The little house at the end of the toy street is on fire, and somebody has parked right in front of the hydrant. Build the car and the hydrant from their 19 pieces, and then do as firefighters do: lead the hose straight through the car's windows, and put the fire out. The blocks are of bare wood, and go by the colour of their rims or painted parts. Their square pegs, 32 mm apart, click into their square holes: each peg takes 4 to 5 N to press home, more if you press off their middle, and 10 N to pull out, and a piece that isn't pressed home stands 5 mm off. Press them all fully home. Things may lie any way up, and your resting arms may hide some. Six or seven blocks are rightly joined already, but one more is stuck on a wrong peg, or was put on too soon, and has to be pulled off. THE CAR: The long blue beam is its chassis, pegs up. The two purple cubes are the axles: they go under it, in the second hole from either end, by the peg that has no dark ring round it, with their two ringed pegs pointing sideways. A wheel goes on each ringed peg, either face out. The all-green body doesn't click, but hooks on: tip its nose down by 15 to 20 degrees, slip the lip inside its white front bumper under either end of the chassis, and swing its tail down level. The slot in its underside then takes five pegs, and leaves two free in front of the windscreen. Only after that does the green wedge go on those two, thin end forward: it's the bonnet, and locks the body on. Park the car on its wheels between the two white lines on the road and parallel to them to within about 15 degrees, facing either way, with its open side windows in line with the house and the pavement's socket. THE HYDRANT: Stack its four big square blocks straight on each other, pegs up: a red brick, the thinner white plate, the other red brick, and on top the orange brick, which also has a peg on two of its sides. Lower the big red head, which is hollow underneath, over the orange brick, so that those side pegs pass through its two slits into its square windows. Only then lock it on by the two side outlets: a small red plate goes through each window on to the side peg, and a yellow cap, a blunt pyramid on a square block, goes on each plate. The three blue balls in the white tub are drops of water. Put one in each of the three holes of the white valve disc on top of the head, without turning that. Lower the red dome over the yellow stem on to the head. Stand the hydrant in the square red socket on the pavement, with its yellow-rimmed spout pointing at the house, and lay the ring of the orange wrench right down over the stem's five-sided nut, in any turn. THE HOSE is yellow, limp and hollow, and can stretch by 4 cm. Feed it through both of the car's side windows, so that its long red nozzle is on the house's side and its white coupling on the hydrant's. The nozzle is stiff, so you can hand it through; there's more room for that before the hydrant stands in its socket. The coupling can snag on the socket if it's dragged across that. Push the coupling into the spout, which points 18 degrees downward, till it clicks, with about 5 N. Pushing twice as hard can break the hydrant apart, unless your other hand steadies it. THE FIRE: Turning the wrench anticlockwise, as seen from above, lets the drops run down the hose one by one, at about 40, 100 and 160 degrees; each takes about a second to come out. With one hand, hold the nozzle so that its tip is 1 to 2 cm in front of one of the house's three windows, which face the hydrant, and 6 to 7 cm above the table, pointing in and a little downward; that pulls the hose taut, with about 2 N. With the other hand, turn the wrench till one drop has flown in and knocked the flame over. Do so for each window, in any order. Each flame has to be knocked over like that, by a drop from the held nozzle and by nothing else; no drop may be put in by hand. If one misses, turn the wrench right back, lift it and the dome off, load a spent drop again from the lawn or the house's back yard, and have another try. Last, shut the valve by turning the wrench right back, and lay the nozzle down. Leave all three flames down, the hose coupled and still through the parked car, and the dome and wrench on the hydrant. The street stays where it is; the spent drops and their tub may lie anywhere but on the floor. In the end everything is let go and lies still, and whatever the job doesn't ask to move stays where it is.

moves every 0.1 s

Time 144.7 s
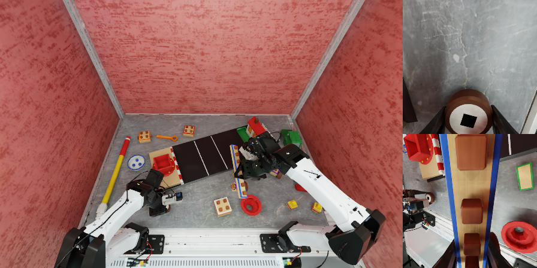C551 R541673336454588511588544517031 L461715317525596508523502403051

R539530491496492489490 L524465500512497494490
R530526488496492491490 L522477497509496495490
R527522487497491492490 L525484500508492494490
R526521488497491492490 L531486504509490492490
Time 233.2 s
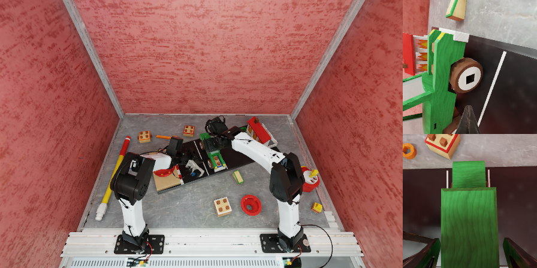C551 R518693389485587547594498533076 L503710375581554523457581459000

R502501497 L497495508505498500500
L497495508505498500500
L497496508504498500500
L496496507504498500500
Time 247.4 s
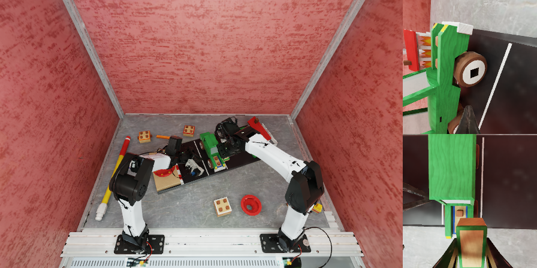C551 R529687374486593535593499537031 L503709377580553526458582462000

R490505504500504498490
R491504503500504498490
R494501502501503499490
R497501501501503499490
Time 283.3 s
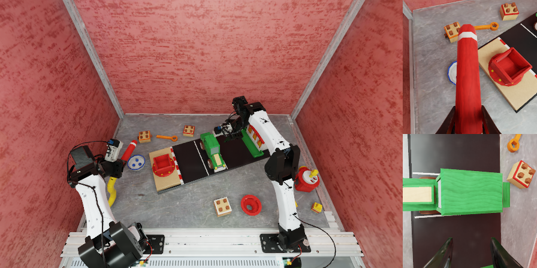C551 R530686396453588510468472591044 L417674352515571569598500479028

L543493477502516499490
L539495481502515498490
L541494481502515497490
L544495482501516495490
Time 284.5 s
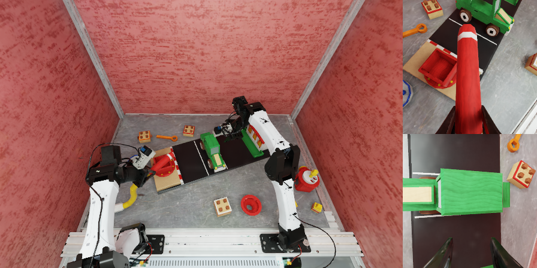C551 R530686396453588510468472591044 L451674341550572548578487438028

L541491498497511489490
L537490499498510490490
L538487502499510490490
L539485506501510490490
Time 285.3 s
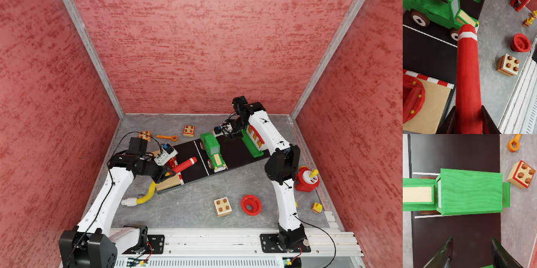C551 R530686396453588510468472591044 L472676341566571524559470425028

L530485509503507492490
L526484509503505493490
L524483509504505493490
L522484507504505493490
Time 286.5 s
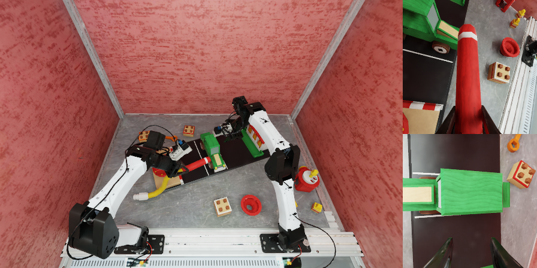C551 R530686396453588510468472591044 L486677345571569512548465420028

L507484502504501494490
L507484502504501494490
L506484502504501495490
L506485502504501495490
L506485502504501495490
L506486501504501495490
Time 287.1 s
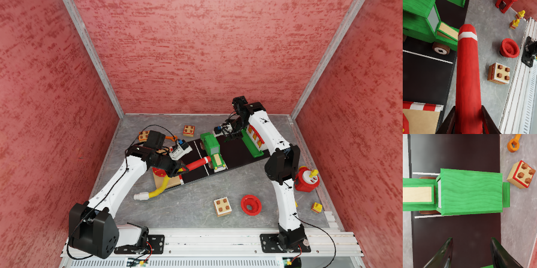C551 R530686396453588510468472591044 L487676345571569513548465420028

L506486501504502495490
L506486501504501495490
L506486501504501495490
L506485501504501495490
L506486501504501495490
L505486501504501495490
L505486501504501495490
L505486501504501495490
L505486501504501495490
L505486501504501495490
L505486501504501495490
L504488501503501496490
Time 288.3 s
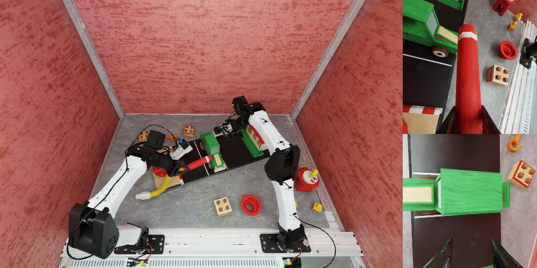C551 R530686396453588510468472591044 L488675345573567513547464419028

L502490500503501497490
L501492500
L500494499
L500494499
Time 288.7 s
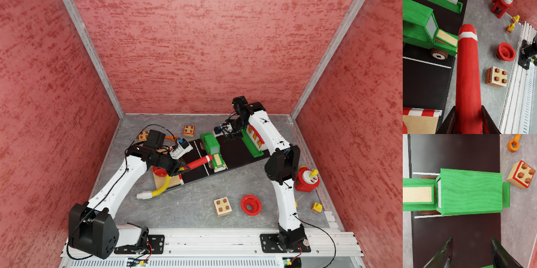C551 R530686396453588510468472591044 L488674345574566513546464419028

L500494500
L511494502502501499490
L521494504502503499490
L533495508502505499490
L537499512501505500490
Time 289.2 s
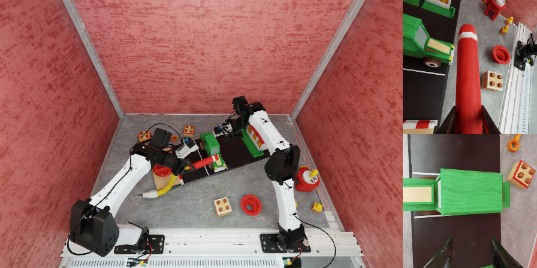C551 R530686396453588510468472591044 L494672345576564510541465416028

L536502519501505501490
L533501523501504501490
L514501532503503502490
L496502536503502502490
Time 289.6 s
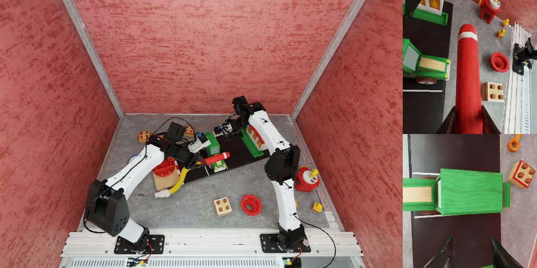C551 R530686396453588510468472591044 L506672352577564504534464413028

L478503534503502502490
L468505529502502503490
L464507521501503503490
L465507516500504502490
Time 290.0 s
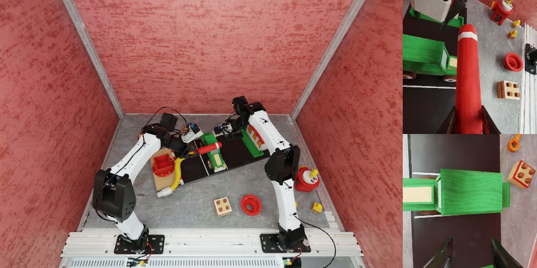C551 R530686396453588510468472591044 L496672364576565508536468412028

L465510515500504502490
L465513514499504502490
L467518513499504502490
L468521513500504502490
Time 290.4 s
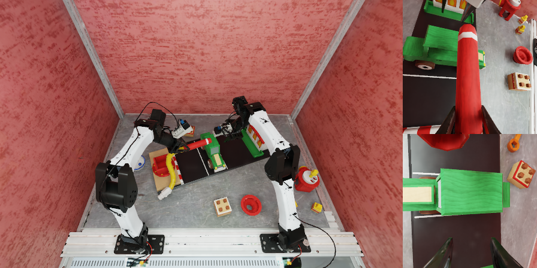C551 R530686396453588510468472591044 L485675372575566509536470412028

L471527511500504502490
L475531509501504501490
L484524504500504501490
L488526502500503501490
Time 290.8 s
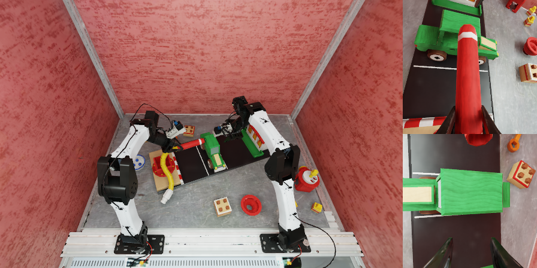C551 R530686396453588510468472591044 L478681376574566509535473410028

L491527501499503500490
L490529501
L493531500497502500490
L497528498497501500490
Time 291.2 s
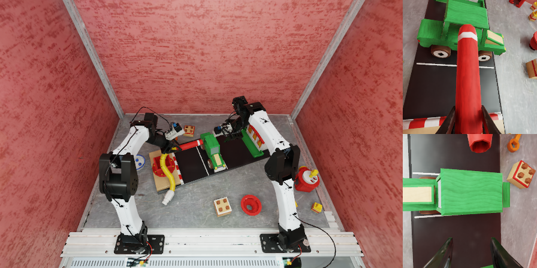C551 R530686396453588510468472591044 L476687378574566510534475409028

L500525496497501500490
L500522496497501500490
L500519495496501500490
L502518495496501500490
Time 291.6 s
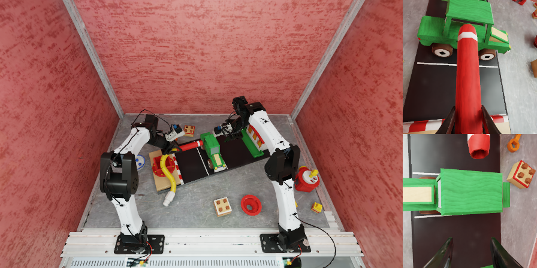C551 R530686396453588510468472591044 L476690380574566511534477409028

L505517495495501500490
L506518495495501500490
L506518494494500500490
L504516493494500500490
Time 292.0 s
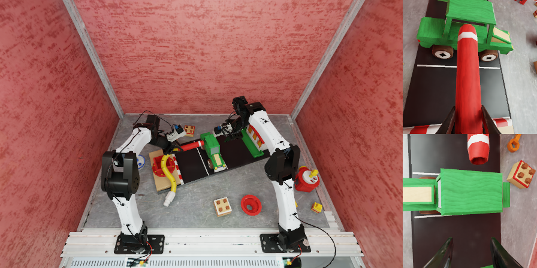C551 R530686396453588510468472591044 L477691380574566511533478408028

L502514492494500501490
L500513492494500501490
L500514491494500501490
L500513492494500501490
L500513492494500501490
L500514491494500501490
L500514491494500501490
L499514491493500501490
L499514491493500501490
L499513491493500501490
L499513491493500501490
L499513491493500501490
L499513491494500501490
L499513491494500501490
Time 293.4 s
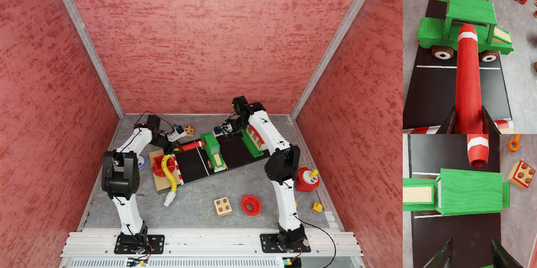C551 R530686396453588510468472591044 L478691381575566511533478408028

L499512491494500501490
L499511491494500501490
L499511492494500501490
L499511492494500501490
L499511492494500501490
L499510492495500501490
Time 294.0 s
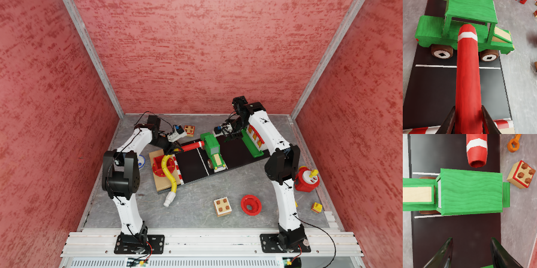C551 R530686396453588510468472591044 L478692381574566510533477408028

L499509492495500501490
L499509492495500501490
L500508492495500501490
L499508493496500500490
L502509493495499500490
L504510494494499499490
L505509495494499499490
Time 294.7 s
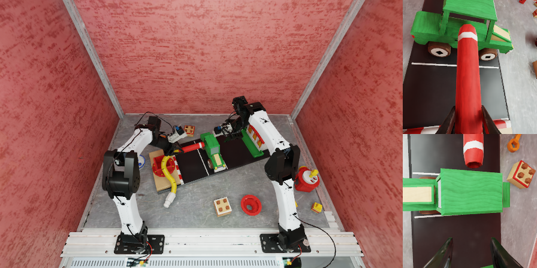C551 R530686396453588510468472591044 L478693380574566509533475409028

L505508497495500499490
L505506498496500499490
L505503498497500499490
L504501499
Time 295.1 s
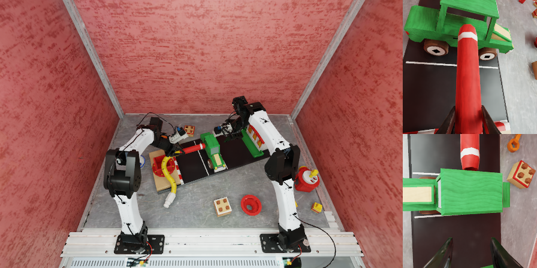C551 R530686396453588510468472591044 L479695379574566507533472410028

L503500499
hold
hold
L507500502497500498490
L512500504496500498490
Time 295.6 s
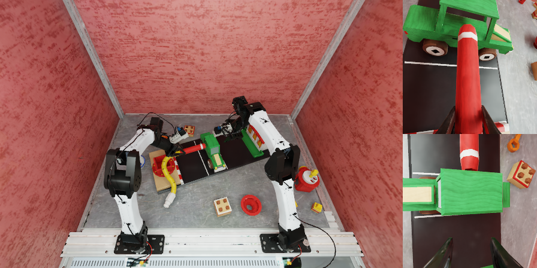C551 R530686396453588510468472591044 L480695379575566506533471410028

L516499505495500497490
L517497505495500497490
L512496503496500497490
L510496503496500498490
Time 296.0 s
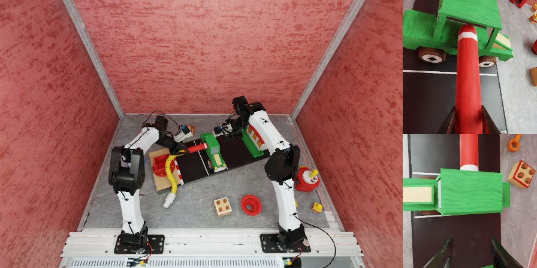C551 R530686396453588510468472591044 L485696381576565503532467411028

L509497502496499498490
L510497502496500498490
L509498501497500498490
L509497502497500498490
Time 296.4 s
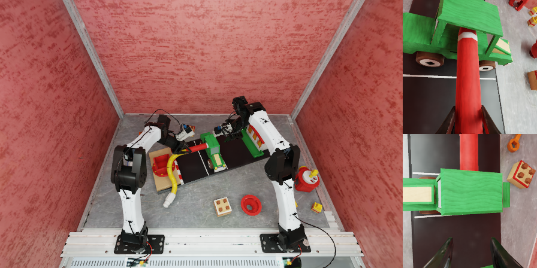C551 R530686396453588510468472591044 L487696382576565502532465412028

L508497502497500498490
L509497503497500498490
L506498502
L504498500
